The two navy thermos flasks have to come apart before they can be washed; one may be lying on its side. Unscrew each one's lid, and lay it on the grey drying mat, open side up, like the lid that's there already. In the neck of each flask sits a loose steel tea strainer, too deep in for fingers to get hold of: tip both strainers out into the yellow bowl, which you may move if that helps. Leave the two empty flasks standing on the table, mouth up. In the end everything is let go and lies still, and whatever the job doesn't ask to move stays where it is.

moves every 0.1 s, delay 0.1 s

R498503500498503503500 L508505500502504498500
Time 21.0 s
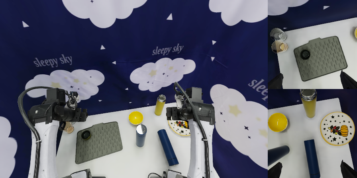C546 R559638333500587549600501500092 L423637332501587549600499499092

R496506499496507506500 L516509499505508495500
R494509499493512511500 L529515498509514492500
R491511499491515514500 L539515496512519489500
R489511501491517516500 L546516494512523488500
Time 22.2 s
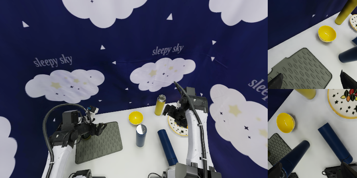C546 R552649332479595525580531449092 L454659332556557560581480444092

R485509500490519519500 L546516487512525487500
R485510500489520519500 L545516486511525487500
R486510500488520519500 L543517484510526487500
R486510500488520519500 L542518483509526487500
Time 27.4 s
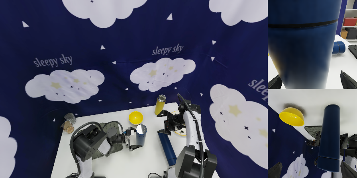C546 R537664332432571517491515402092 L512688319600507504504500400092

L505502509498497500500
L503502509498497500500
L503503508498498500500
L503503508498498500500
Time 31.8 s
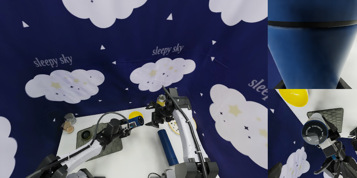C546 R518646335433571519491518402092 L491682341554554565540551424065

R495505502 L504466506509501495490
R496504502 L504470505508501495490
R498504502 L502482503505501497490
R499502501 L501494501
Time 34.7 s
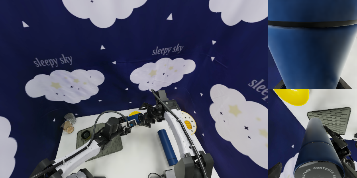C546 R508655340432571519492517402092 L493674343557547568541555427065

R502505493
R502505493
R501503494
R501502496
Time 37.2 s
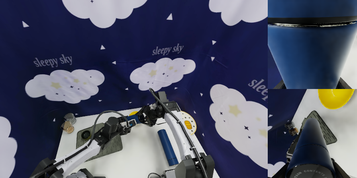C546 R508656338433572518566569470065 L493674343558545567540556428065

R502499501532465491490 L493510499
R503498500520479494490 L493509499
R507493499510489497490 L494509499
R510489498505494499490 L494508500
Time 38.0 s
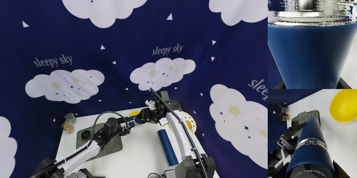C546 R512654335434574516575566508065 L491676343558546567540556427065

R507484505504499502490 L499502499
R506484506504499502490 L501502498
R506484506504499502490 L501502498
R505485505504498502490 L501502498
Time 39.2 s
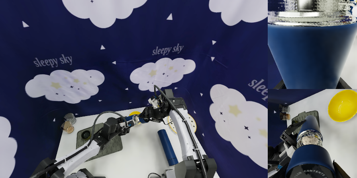C546 R515650335434573517575565510065 L490677344557547568541555428065

R499497501
R499498501
hold
hold
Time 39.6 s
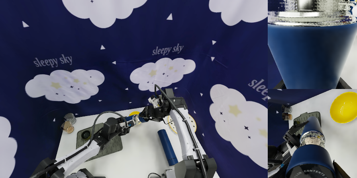C546 R515649336433572517574566511065 L490677343557547568541555427065

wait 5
R501499500505500499490 L496503506500499506490
R503498500510501499490 L492505511500498511490
R506497500516501498490 L487504520501497518490
R509499496519501497490 L485498531504496522490
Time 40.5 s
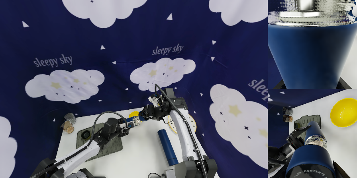C546 R515647338433569527574565520065 L488681343551557564535555424065

R511502497521501496490 L482496536506495525490
R513505498521502495490 L480497536506495527490
R515508499520502494490 L479498536505495528490
R516508500520502494490 L478498537504495529490
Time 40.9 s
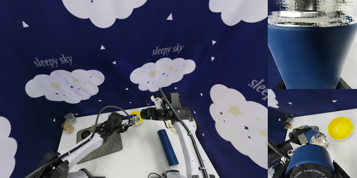C546 R519645339434560546575556535065 L483683351533569565522561424065

R516509501520502494490 L477498537504495529490
R515509502521502495490 L477498536505495530490
R515509501521502495490 L476499536504495530490
R514509500520502495490 L475500535503494531490
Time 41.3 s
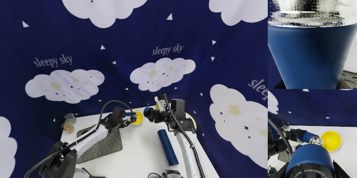C546 R524645342439548563579541546065 L478684359511575565506565424065

R513509499519501496490 L475499535503494531490
R512509500520501496490 L474498534503494531490
R512509500520501496490 L482493526504496530490
R512510499519500496490 L490489518505497530490
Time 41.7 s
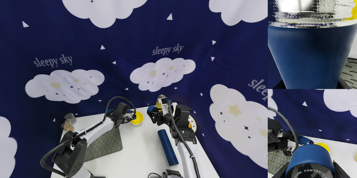C546 R529644344442533574581525552065 L474686365491576564493564423065

R512510499519500496490 L497486512505498529490
R512510499519500496490 L505485509505499529490
R511511499518500497490 L506485508505498527490
R511511499518501497490 L505485508506498526490
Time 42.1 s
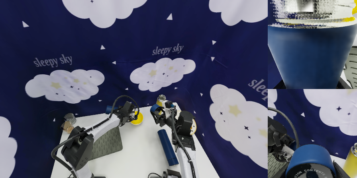C546 R534642345444514581583506556065 L475683366474572564476560424065

R511512498517501497490 L504484508506497525490
R511513499515501498490 L505483508506497525490
R512515500513501499490 L507483508507498524490
R512517500511502500490 L508484508507498524490
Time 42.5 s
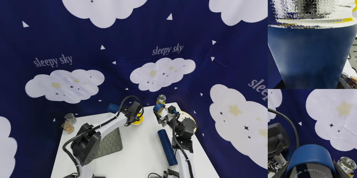C546 R538640346444494583582483554065 L478681367460565565464555424065

R511517500510502500490 L509484508508500524490
R511516500509502501490 L510483509509502525490
R508516500503502503490 L511483509509506526490
R505517499497502505490 L511482510509509527490
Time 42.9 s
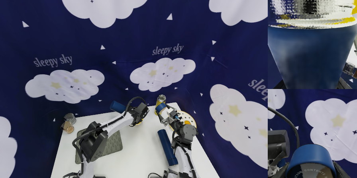C546 R541641347444483581581470550065 L483678368453554569452550428065

R502513498496502505490 L506485508507506522490
R502510498497502504490 L502492502504506524490
R502510498497502504490 L501496501504505524490
R502510498497502504490 L503496500504506524490
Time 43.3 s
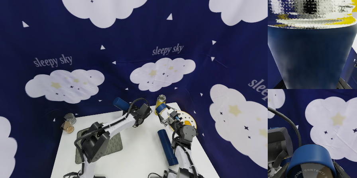C546 R541642346444483581582472551065 L487675371454543578440550437065

R503507499497502503490 L500495498503503521490
R503503501498502502490 L499494496502503520490
R503501501 L500493497504503518490
R502501501 L502492497504504519490
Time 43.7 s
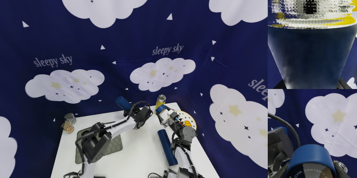C546 R541644346445484582582475551065 L490675372455535582431545443065

L501490495503503520490
L498489495502501517490
L495489494502499513490
L494489495502497509490
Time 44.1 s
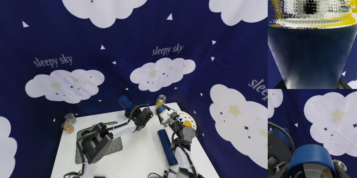C546 R542644346446484582583476550065 L492676372457530585423538448065

L494489495503497507490
L495488495503497506490
L495488496504497505490
L495489496504497504490
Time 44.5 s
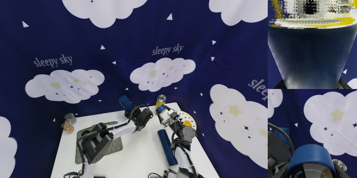C546 R542644346446484582583476550065 L491675371456528585422535448065

L496491497503497503490
L497495498
L499498499
hold
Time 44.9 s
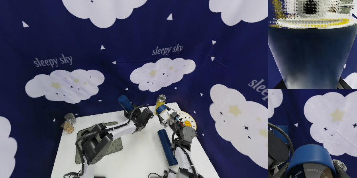C546 R542644346446484582583476550065 L490672371453524585423534447065

hold
hold
hold
L499493501
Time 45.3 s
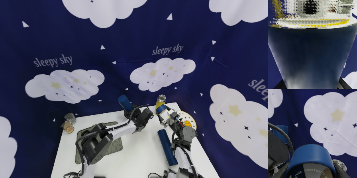C546 R542644346446484582583476550065 L490673371452524584422533447065

L496485502
L495478503500501497490
L494473504500501496490
L496478504498503489490
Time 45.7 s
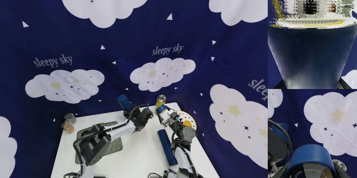C546 R542644346446484582583476550065 L489668369453525585422533447065

L499485505496505481490
L501492503494506475490
L503497502494506471490
L507501498494506469490
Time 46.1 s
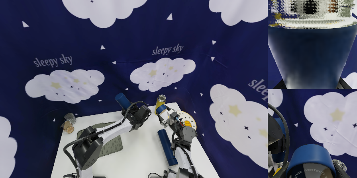C546 R542644346446484582583476550065 L488665368462537585425540448065

L509505495492506468490
L509511490490506469490
L509517488489505470490
L510520485488505471490
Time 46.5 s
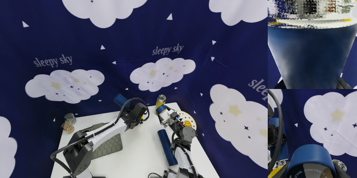C546 R542644346446484582583476550065 L490664364481552583438559449065

L511521484487505471490
L511521483486505471490
L512520482486505471490
L513520480485506471490
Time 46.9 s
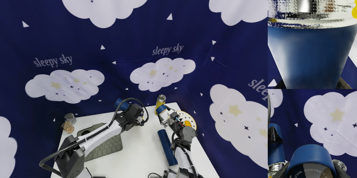C546 R542644346446484582583476550065 L492667359497562578450567445065

L515519480485506471490
L517517480485506471490
L518516480484506471490
L518515479484506471490
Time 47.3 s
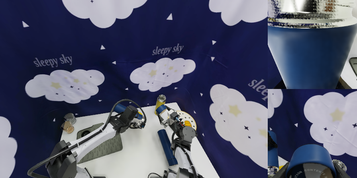C546 R542644346446484582583476550065 L495671352519570569466571438065

L518515478483506471490
L519514477483506471490
L520513477482507471490
L520512476481507471490
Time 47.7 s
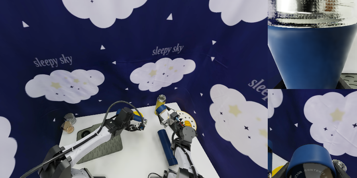C546 R542644346446484582583476550065 L497673347537570561480570431065

L520511475481508472490
L520510474481508472490
L520509474480508472490
L519509474480509472490
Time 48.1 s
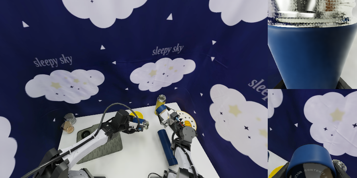C546 R542644346446484582583476550065 L501676341556566550494563423065

L519508473479509473490
L518507473479510473490
L518506473478511473490
L517506473478511473490
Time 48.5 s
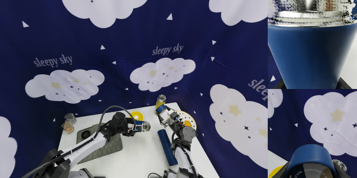C546 R542644346446484582583476550065 L505678336573556539505553415065

L516508472477512474490
L515511472475513476490
L513515473474514477490
L511517474473514478490
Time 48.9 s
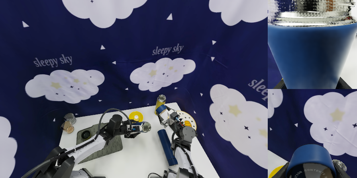C546 R542644346446484582583476550065 L510677332588538528512540409065

L510518474472514479490
L507519475471515480490
L505520476471516481490
L501522478471516484490
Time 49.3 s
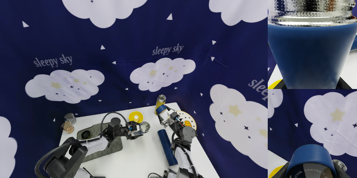C546 R542644346446484582583476550065 L514678329598515514511522403065

L498523480471516486490
L496526482475513492490
L496529484479511498490
L495528486485509502490
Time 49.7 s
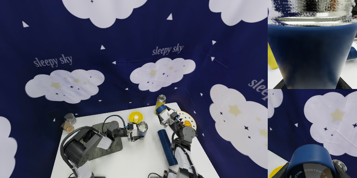C546 R542644346446484582583476550065 L515681327600506506506506400065

L495521489491507501490
L495519491494506501490
L495521492494506501490
L495521492494505502490
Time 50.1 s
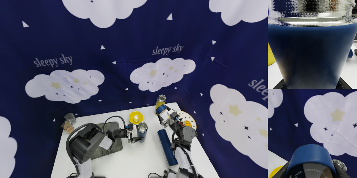C546 R542644346446484582583476550065 L515684326600506504504502400065

L495520492495505502490
L495518492496505501490
L495517492496505501490
L494516492495505502490
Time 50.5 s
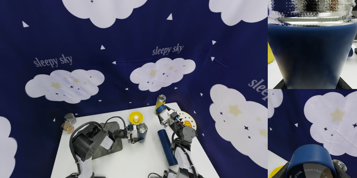C546 R542644346446484582583476550065 L515686326600506504504502400065

L494514492495505502490
L494513492496505501490
L494513491496505501490
L495513491496505501490
L496511492496505501490
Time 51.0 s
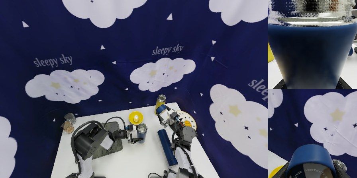C546 R542644346446484582583476550065 L514688325600507502502499400065

L498506494498504501490
L499502496
L500501497
hold
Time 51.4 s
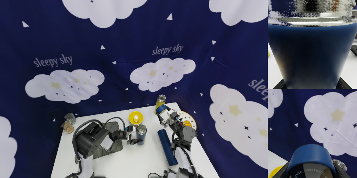C546 R542644346446484582583476550065 L513689324600507499499499400065

hold
hold
L500501500499500500527
L500501500499500500527
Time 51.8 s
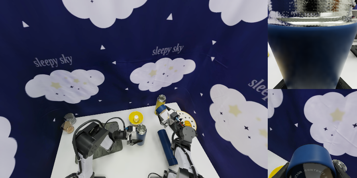C546 R542644346446484582583476550065 L513689324600507499499498400068

L500501500499500500522
hold
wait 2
L493497501
L487493501
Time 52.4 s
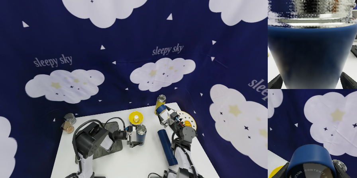C546 R542644346446484582583476550065 L512689324600508499499497400091

L477487500
L471477498
L471472497501502498500
L474472495499504498500
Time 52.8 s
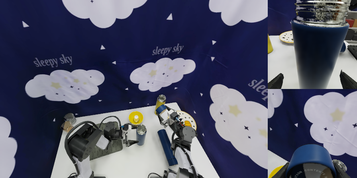C546 R542644346446484582583476550065 L504685326600508501502492400091

L483471495493506497500
L491468495487507497500
L498462497481508497500
L501454502480507496500
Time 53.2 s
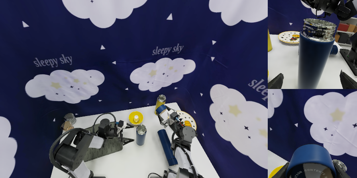C546 R542644346446484582583476550065 L500677325600506495496476403091

L504450506479507497500
L506453508476507498500
L513456512476506499500
L518459515476506500500
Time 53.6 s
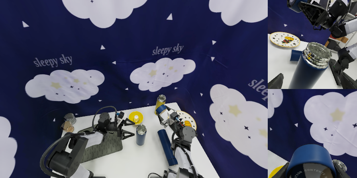C546 R542644346446484582583476550065 L502666328599502489491456411091

L524465518476505501500
L529472519476506501500
L532479520474506502500
L532480521475505503500
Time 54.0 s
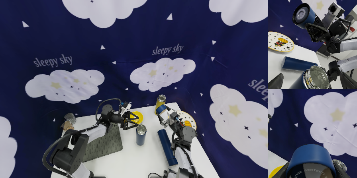C546 R542644346446484582583476550065 L509657335599500484487436424091

L533478521476505503500
L533477521477504502500
L534479522476504503500
L535481522475504503500
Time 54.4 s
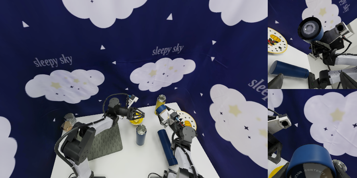C546 R542644346446484582583476550065 L519651343598498478485420442091

L535481519475504504500
L534483517474504504500
L533486509477503504500
L532490503479503503500
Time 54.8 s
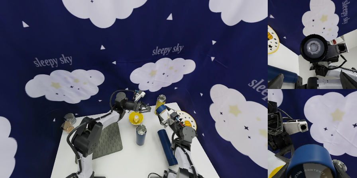C546 R542644346446484582583476550065 L528647348596496474486408463091

L532492497486501502500
L531494496492500501500
L528493497497499499500
L520493500
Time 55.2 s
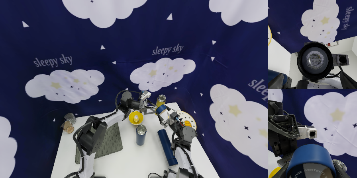C546 R542644346446484582583476550065 L537646346596495471488404476091

L517495501
L516495501501497499500
L517494500502498499500
L518494499503498498500
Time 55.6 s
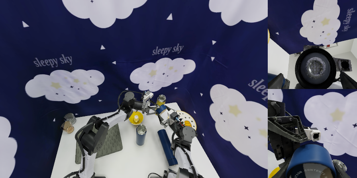C546 R542644346446484582583476550065 L539646346596496472489403479091

L517493499504498497500
L517495499503498498500
L516495500503498498500
L513495501504498498500
